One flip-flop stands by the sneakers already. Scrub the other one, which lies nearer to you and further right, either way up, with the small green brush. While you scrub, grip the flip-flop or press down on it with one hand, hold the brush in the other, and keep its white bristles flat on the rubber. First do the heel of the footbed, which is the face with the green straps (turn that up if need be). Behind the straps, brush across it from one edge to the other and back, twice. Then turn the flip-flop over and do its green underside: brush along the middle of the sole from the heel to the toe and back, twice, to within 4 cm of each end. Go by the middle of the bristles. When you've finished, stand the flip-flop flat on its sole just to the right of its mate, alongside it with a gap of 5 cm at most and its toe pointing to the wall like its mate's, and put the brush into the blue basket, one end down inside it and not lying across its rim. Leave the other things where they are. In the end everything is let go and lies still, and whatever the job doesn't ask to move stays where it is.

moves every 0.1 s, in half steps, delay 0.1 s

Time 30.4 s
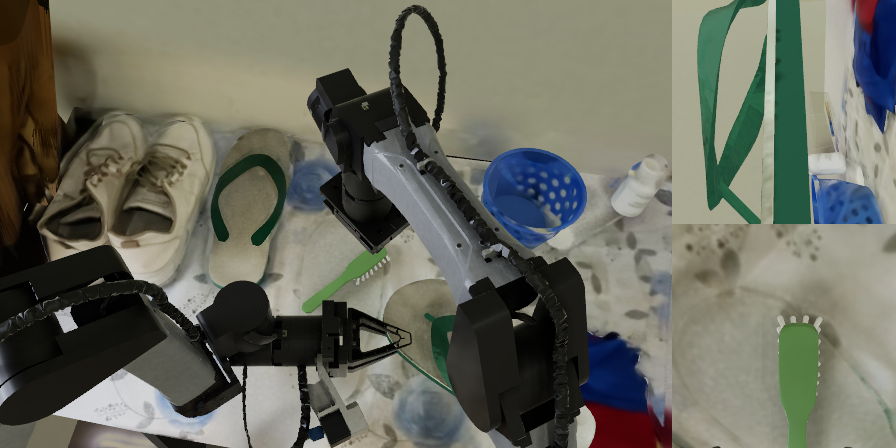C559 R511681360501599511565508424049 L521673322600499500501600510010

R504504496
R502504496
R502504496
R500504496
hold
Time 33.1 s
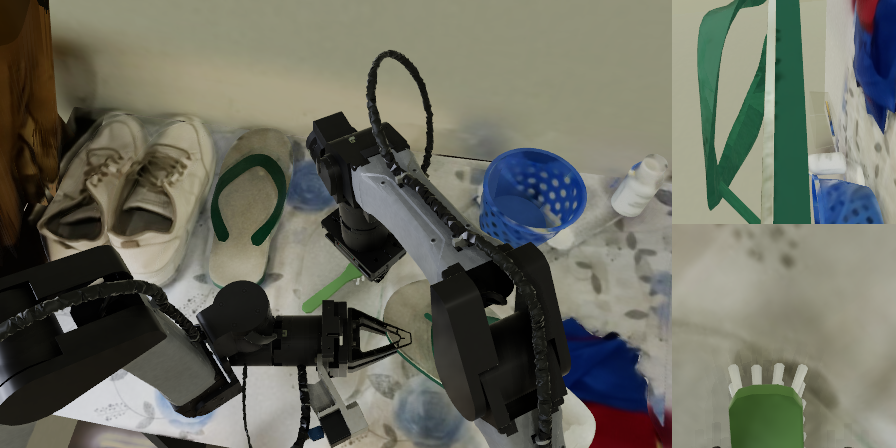C559 R512699358506600502565498424049 L521673322600499500501600510010

R495500511
R495498511
R495498511
R497496508
R498496504
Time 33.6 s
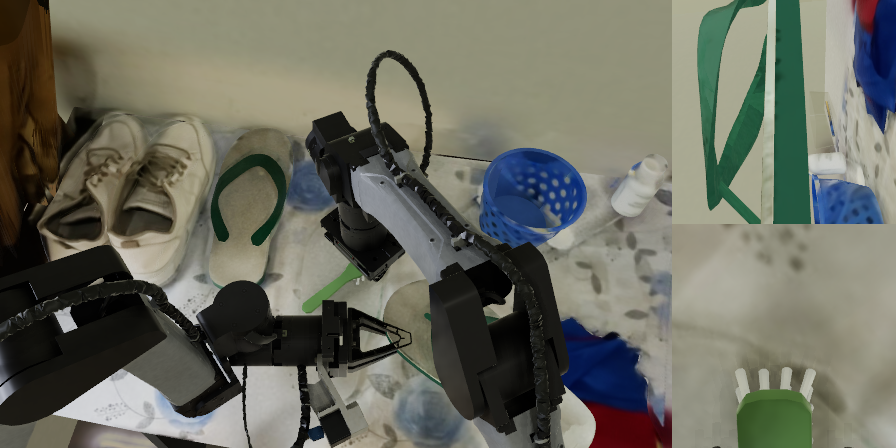C559 R512699359505600504565499424049 L521673322600499500501600510010

hold
hold
hold
R500498500500500500460
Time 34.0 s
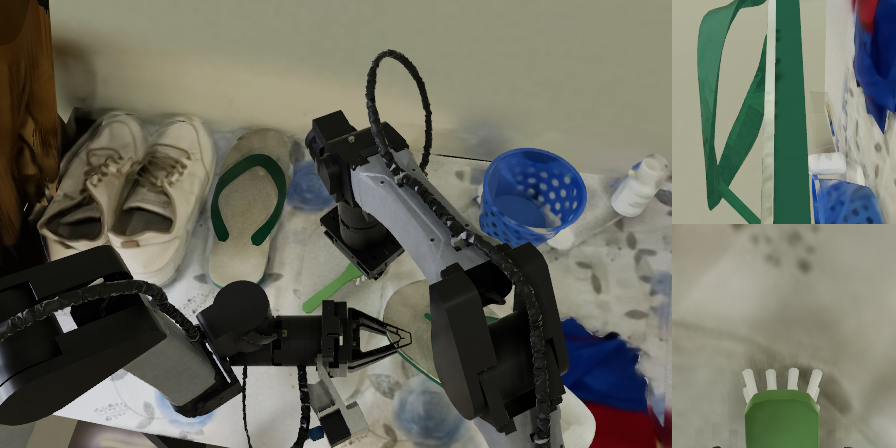C559 R512699359505600504565500424049 L521673322600499500501600510010

R500498500500500500460
R500498500500500500472
R500498500500500500476
R500498500500500500476
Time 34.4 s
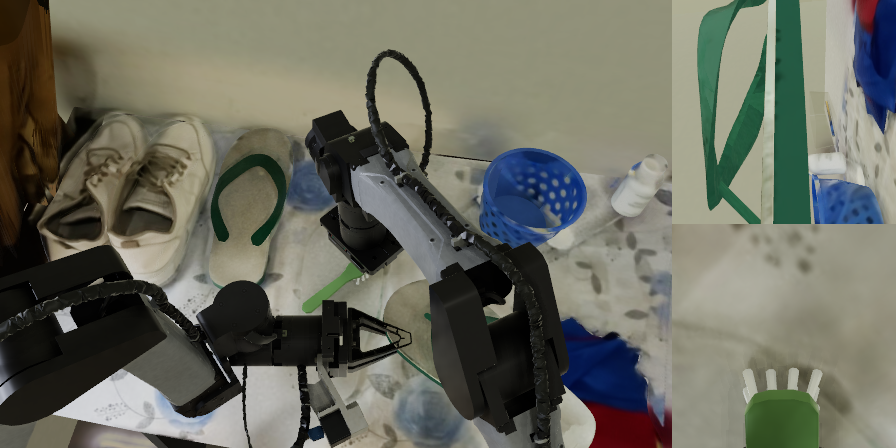C559 R512699359505600504565499424025 L521673322600499500501600510010

R500498500500500500476
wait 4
R500492500
R502484498
R508468497
R515456492498502498490
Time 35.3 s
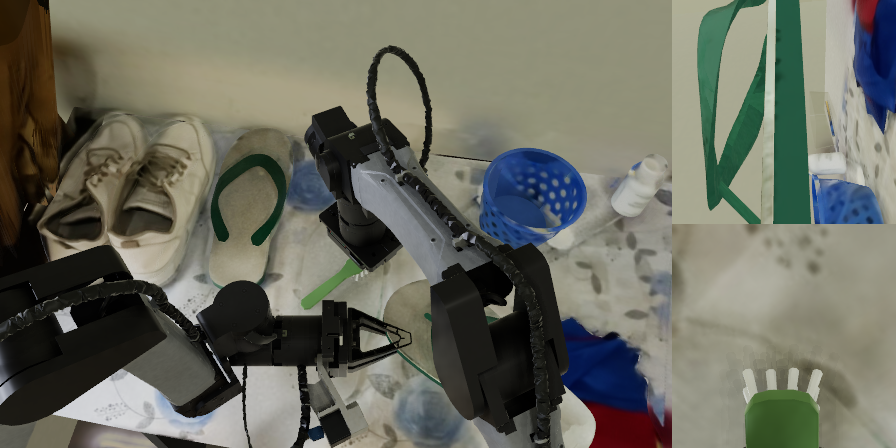C559 R511697360505600505565501424025 L521673322600499500501600510010

R529438491500506496490
R541424490500510496490
R553410484501514494490
R565394487506518495490
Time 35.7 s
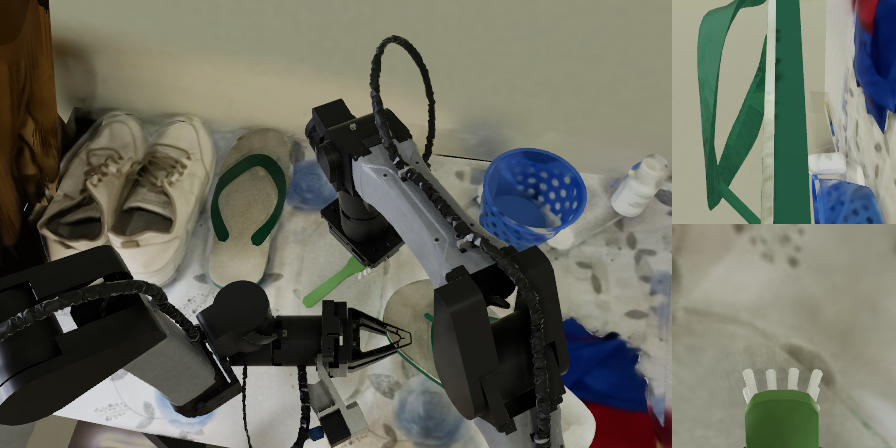C559 R514692358507600502563497423025 L521673322600499500501600510010

R571384484510518495490
R570384480512518497490
R565394473510516497490
R564406463506514497490
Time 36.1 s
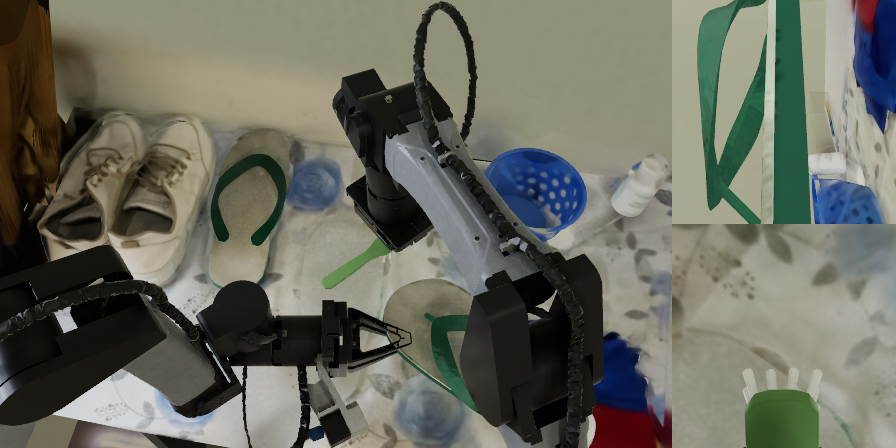C559 R521679358507600506557501418025 L521673322600499500501600510010

R562416455502512498490 L499500506500504500491
R561420451502510498490 L497502512502508502491
R557420448502508500490 L495504529502520504491
R556418444502508500490 L491504547502528504491
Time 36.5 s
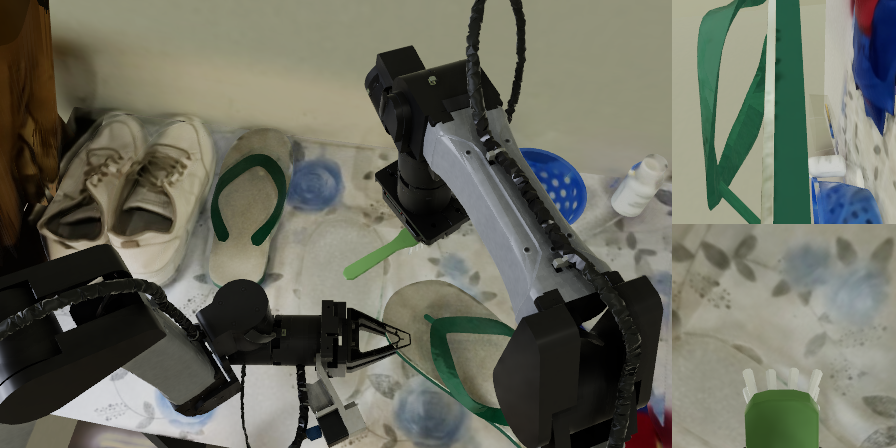C559 R528667353507599508553503415025 L521673322600499498501600510010

R552418440504506502490 L490506561502534504491
R550422436502504504490 L486522560501540508491
R549434430 L485544550495536513490
R547444429503500506490 L484554542492532515491
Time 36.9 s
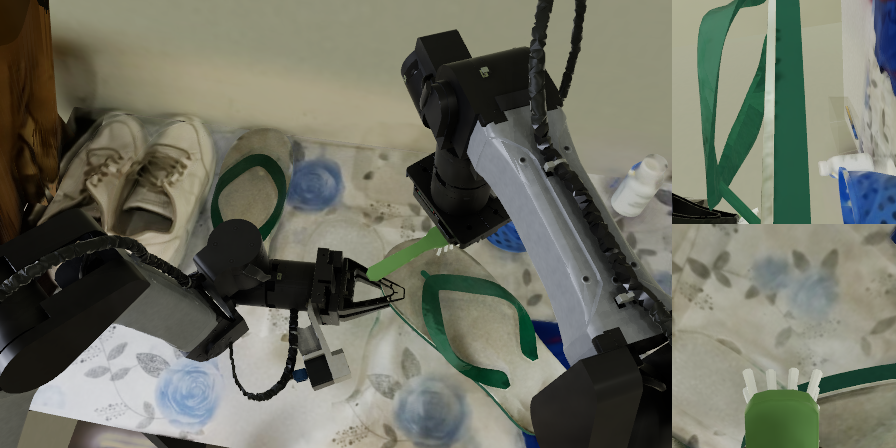C559 R535655346507599511550506413025 L519667334599496486506599516010

R546468423501498506490 L486554534490522515491
R546484421501496506490 L489548533489516513491
R544504427505496506490 L493544527489510511491
R541518435507494507490 L494544523489508509491
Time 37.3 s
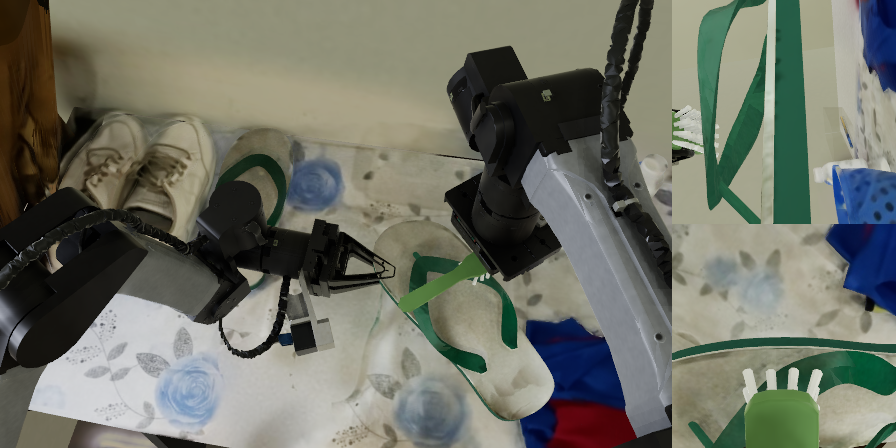C559 R543651334506599509549505413025 L517668341597498477505599515010

R542526441509494505490 L495544513489506509491
R541528447511494505490 L499544508489504509491
R541530451512494501490 L499540506489502509491
R538530458512494501490 L501540508489502509491
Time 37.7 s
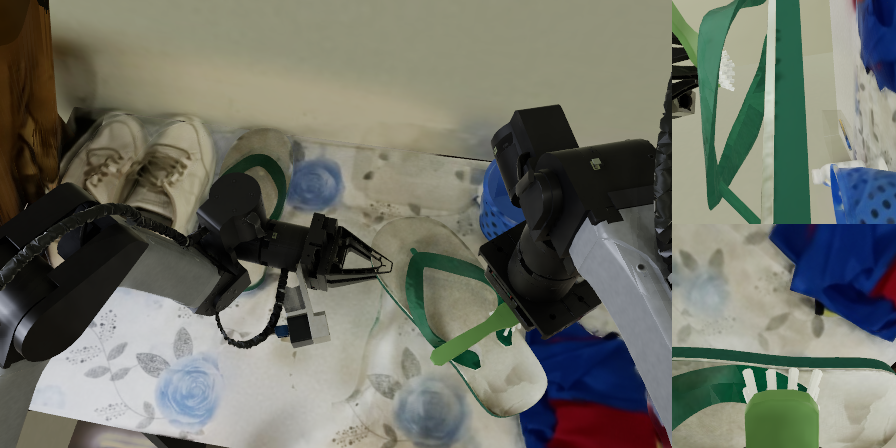C559 R551657321505600508550504413025 L517669342597499475505599515010

R527520475512494499490 L501540508489502509491
R524522483510494499490 L501538508491502509491
R521526488510496497490 L499534508491500507491
R525530485508498497490 L498522504494500505491
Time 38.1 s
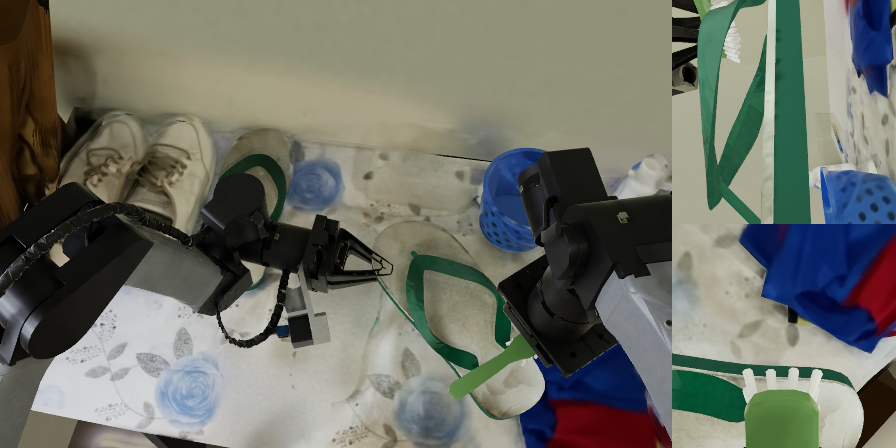C559 R554661316505599510551506414025 L517672343597500474503599512010

R519520490508498497490 L498508502
R516514498508498497490
R512514501508498497490 L500496500
R512518499508498497490
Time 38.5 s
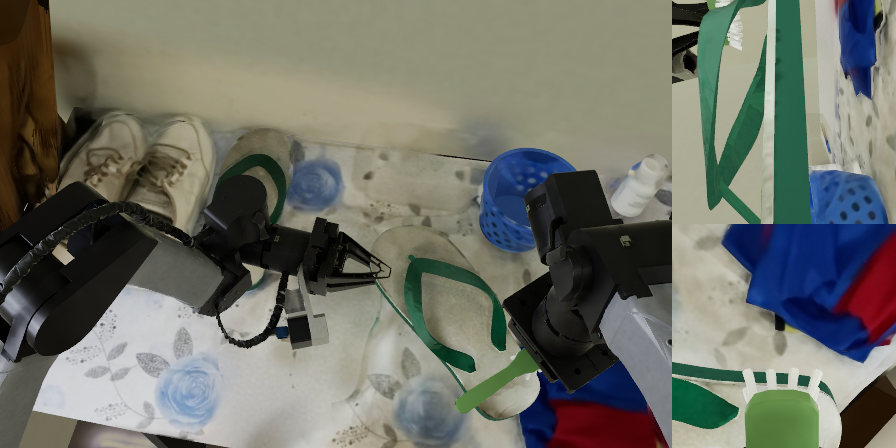C559 R556665314506599511552506415025 L517674343597501474501599510010

R514518497506498497490
R514514497508500497490
R512512499508500497490
R510514499508500497490
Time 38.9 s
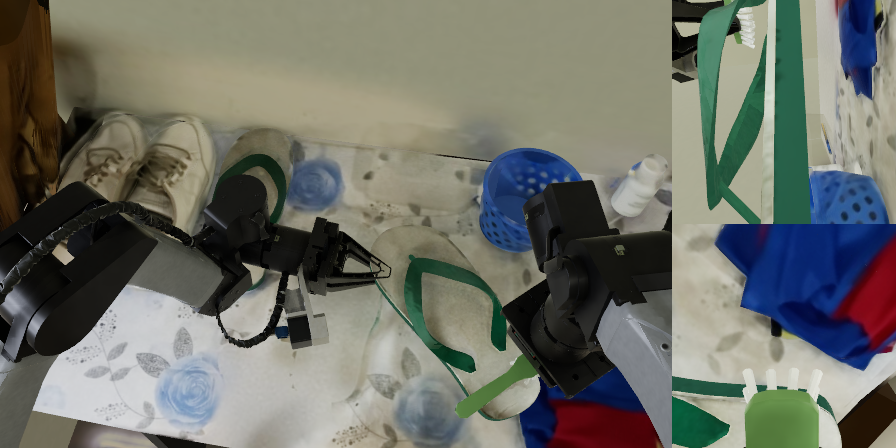C559 R556668314506599511552506415025 L517674343597501474501599510010

R510508499506500497490
R508504499506500497490
R508500499506500497490
R508500499
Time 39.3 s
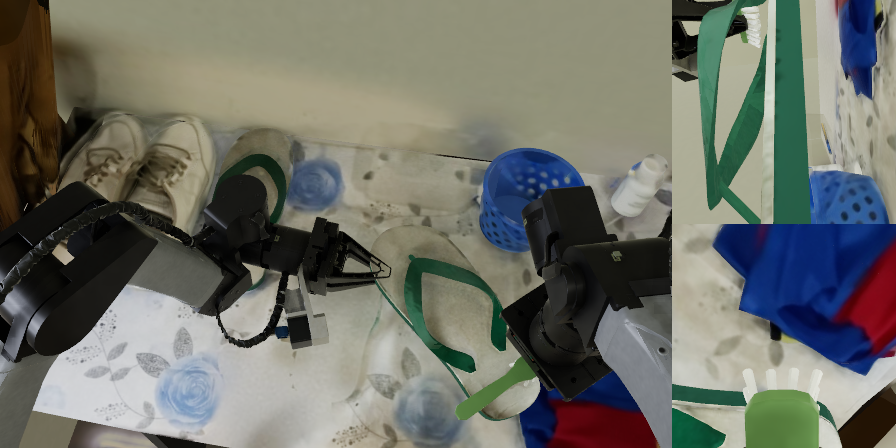C559 R556669314507599511552506415025 L517674343597501474501599510010

R510500497
R508500497
R508500497
R506500499
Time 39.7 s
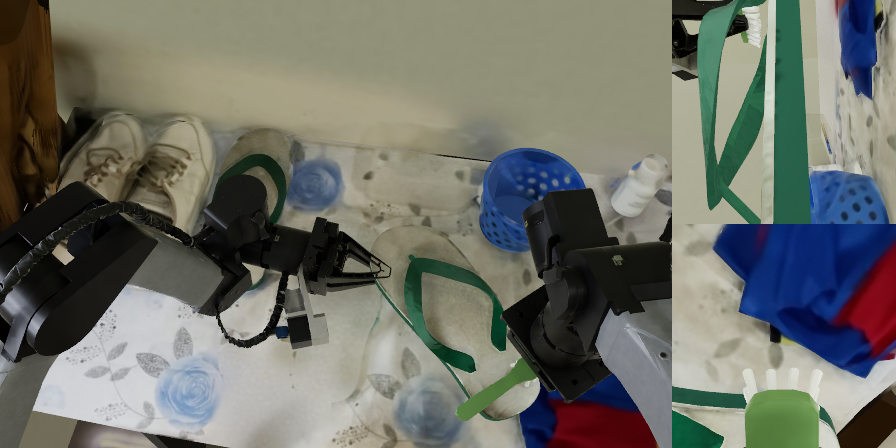C559 R557669314507599513552507415025 L517674343597501474501599510010

R504500502
hold
hold
hold
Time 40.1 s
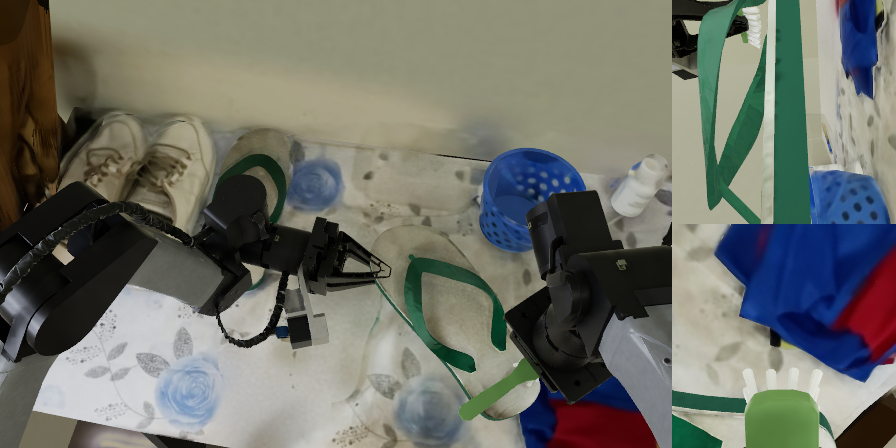C559 R557669314508599514552508415025 L517674343597501474502599511010

hold
R500508500
R498512500
R498514500500502502490
R496514502
R496516504
R494514505
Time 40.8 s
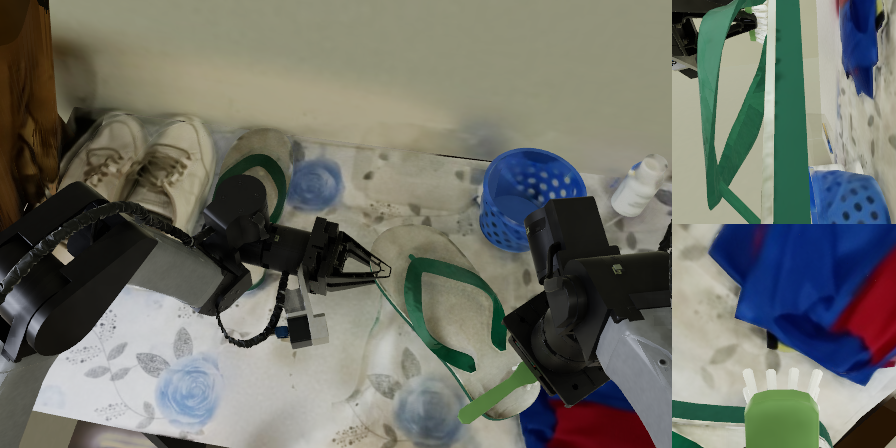C559 R558671314508599513553507415025 L517674343597501474502599511010

R494516505
R497516506
R497520506
R497520506
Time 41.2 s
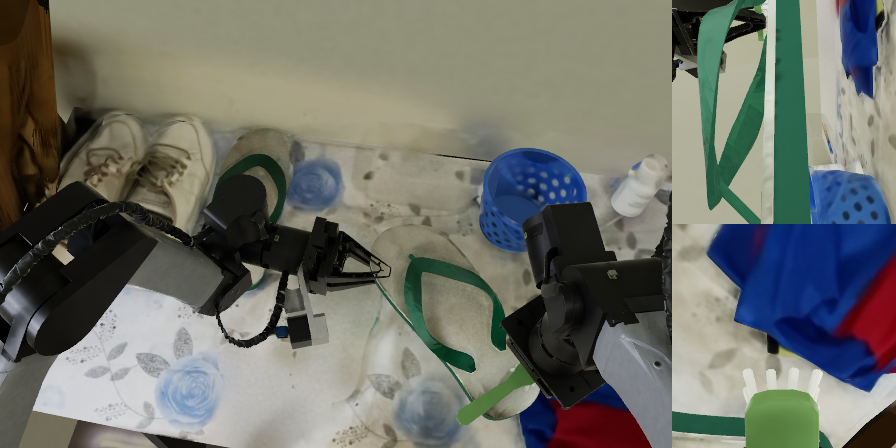C559 R557673314508599514552508415025 L517674343597501474502599511010

R496524504
R500500500500500500490
R500500500 L502496498
L502494498
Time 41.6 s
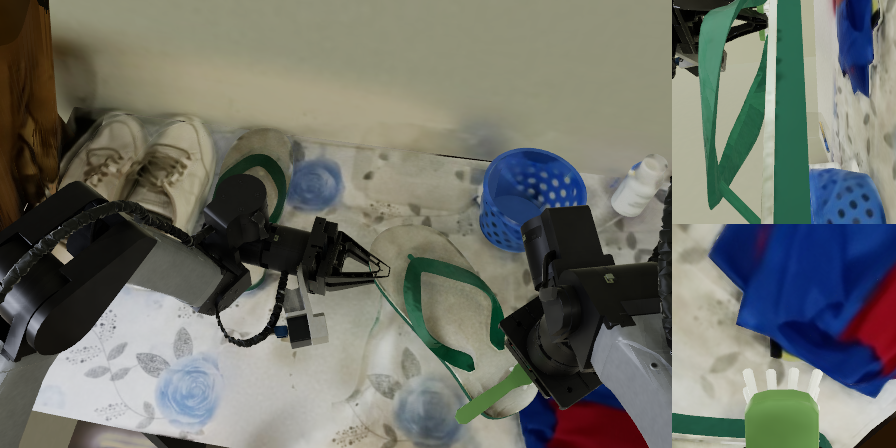C559 R557674314508599515552509415025 L516675343597502475501599510009

L502494498
R498498500498502502490 L502496498
R498498502496504502490 L502496498
R477500488 L502496498
R453500475 L502496498
R433504461
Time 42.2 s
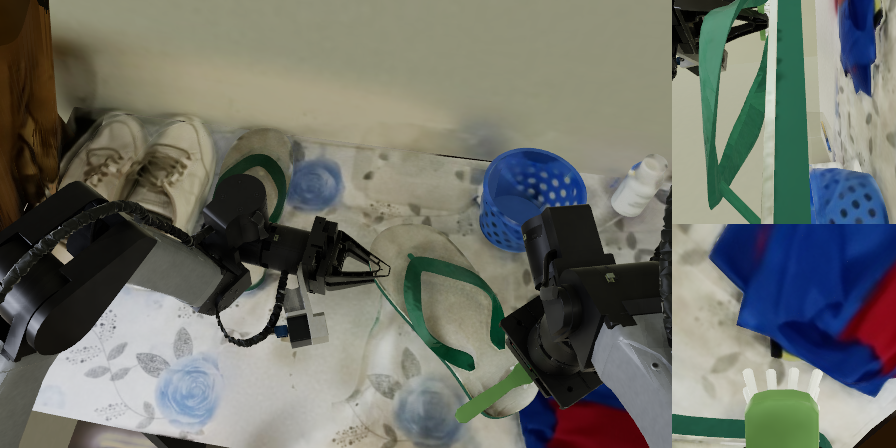C559 R557674314509598515552508415025 L516674343597501474501599510009

R416508449496502504490
R415512439495504507490 L500500504
R421516436492508505490 L501502506
R431516439492508505490 L503502506
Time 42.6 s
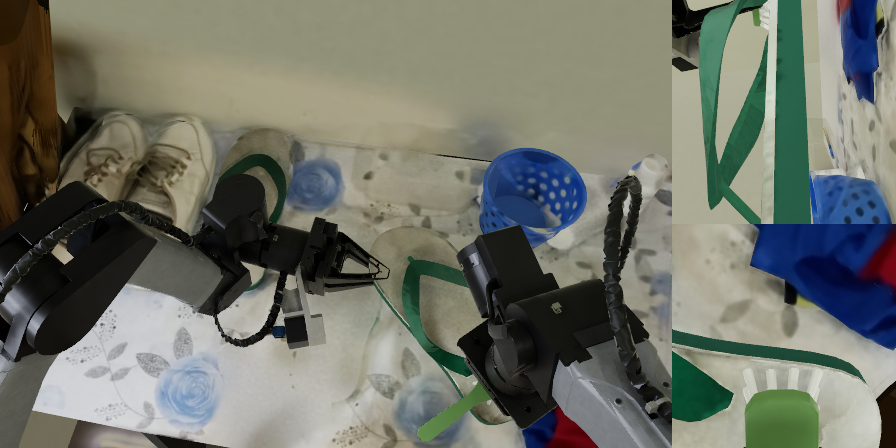C559 R545673309508598518554511417025 L516674342596501472502599511009

R444516444492510503490 L503502506
R467514459492510503490 L503502508
R485512469492510501490 L501502508
R519510494492508501490 L501502506
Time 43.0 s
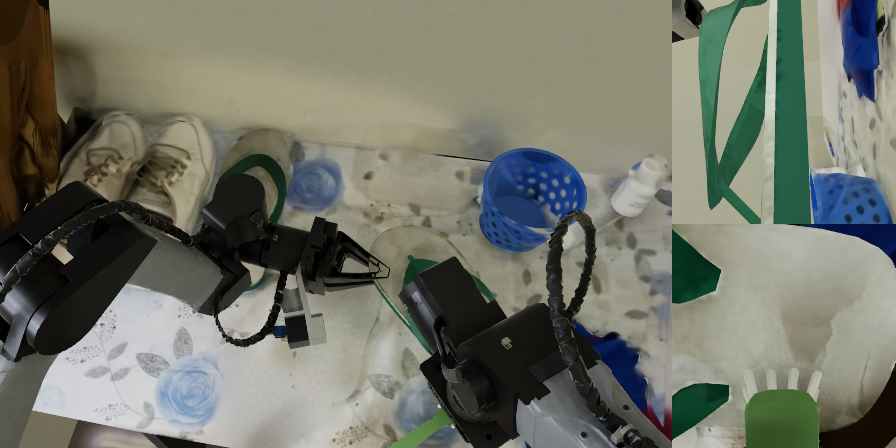C559 R537674304507598518552511415025 L516674343596501474502599511009

R545512511492504501490
R567512525492502501490
R572512533492496501490 L499502492
R568510537494490499490 L497502488500508500491
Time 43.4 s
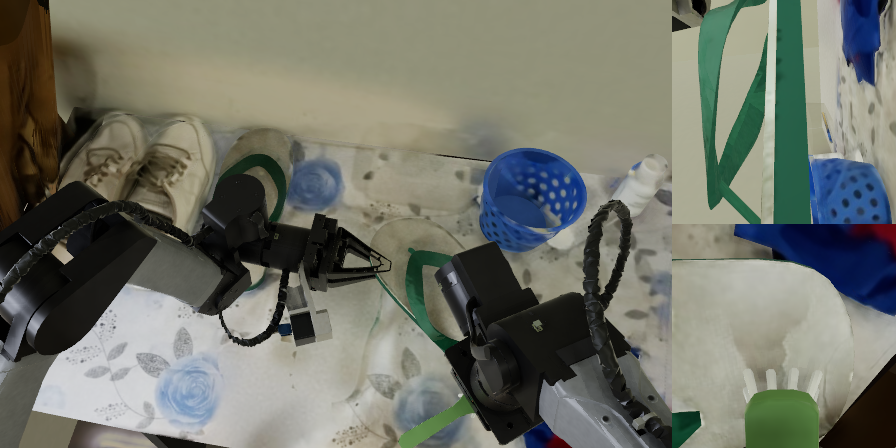C559 R546674308507598516547511412025 L517674345598501479501599511009

R565508543494488499490 L497500486500508500491
R568502549496488498490 L496498484500510500491
R572500555500490496490 L496498482500510500491
R549500541502490496490 L496496482500510500491
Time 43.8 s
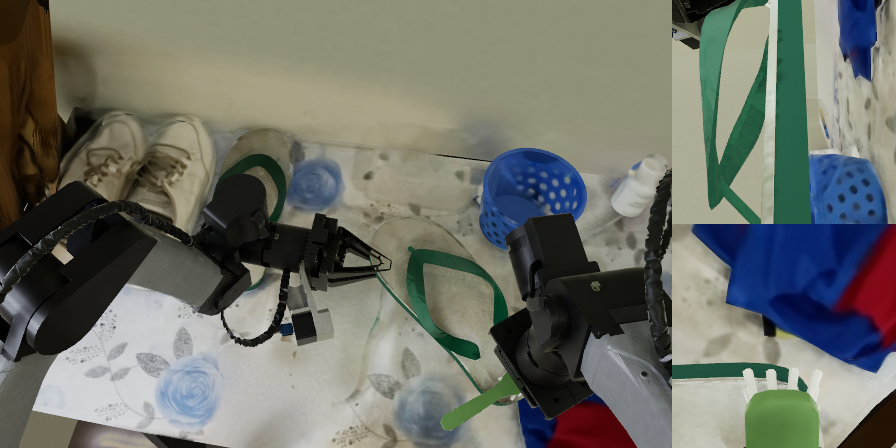C559 R556675312506599512547508412025 L517675345598502479500599511010

R521500528502490498490 L497496486500510498491
R478502504504492500490 L497496490500506498491
R452504487 L497496492
R433504471 L499496494
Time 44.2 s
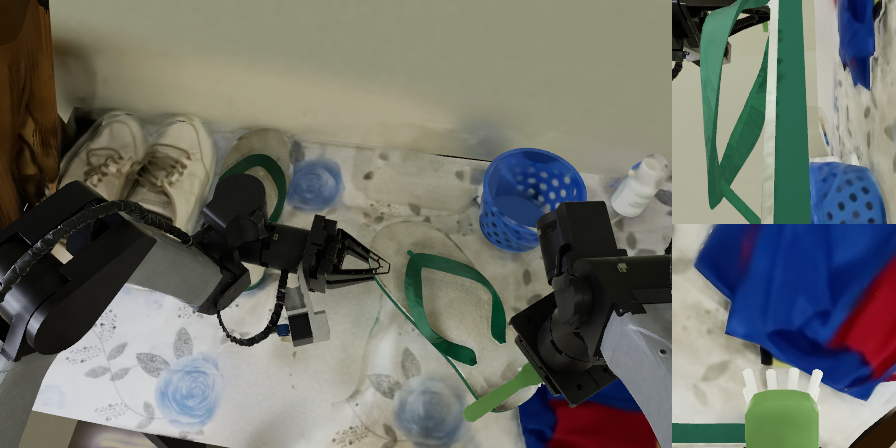C559 R559675314508599512551506414025 L516675344597502475501599510010

R417508461 L504496496
R413510455501504506490 L506496503
R412516451497506506490 L509498511502490500491
R414518445495508507490 L510500517500486500491
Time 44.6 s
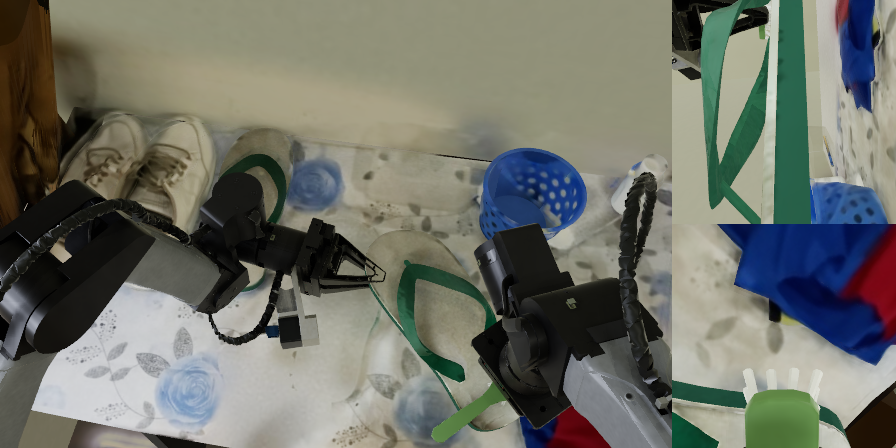C559 R548674309510598517554509416025 L515674341595501468503599510010

R415520441493508507490 L509500523500484500491
R439518452493508509490 L505500528500484500491
R464518466491510509490 L505500530500484500491
R505514491491508507490 L503502528498484502491
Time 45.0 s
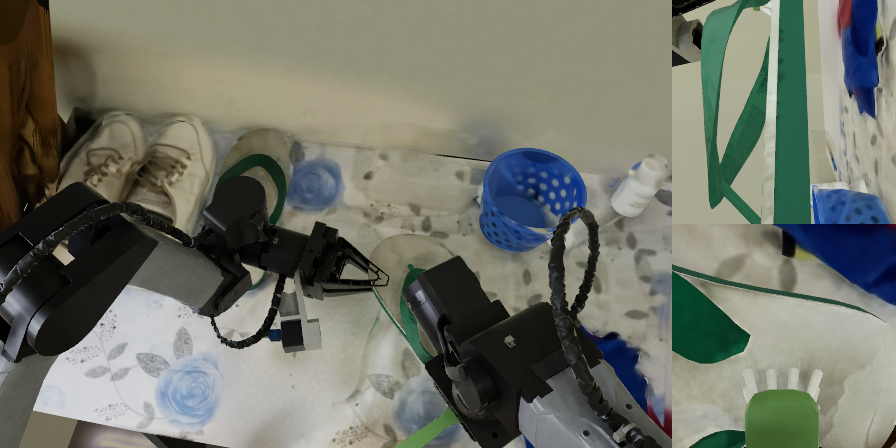C559 R539674304510598518553510416025 L516674340595500469503599511010

R533512509491506507490 L502502522498488502491
R555510522491502507490 L501504512498494502491
R562510530490498505490
R538510518492492503490 L497504492500508502491
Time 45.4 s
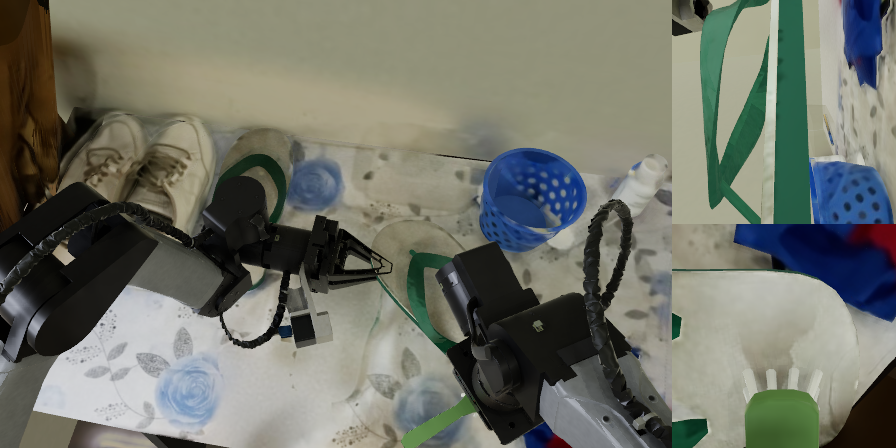C559 R546675308508598516547511412025 L517674345598501479501599510010

R530508521494490501490 L495502487500510502491
R529504525496490500490 L494498485502512500491
R535502530498494500490 L496496484502512500491
R531500527500494498490 L496496484502512498491
